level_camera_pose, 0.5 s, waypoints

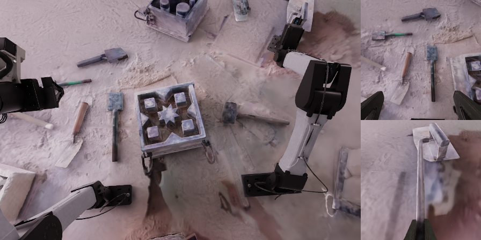R 470 726 592, 37 56 74, 89 0 -45, 12. L -348 425 194, -4 87 49, 99 -1 10, 92. Camera 773, 0 96 28, 100 0 0
R617682398537556574589500455012 L413606298496587549599499510092

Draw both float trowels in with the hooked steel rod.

R618689397536559573590499457000
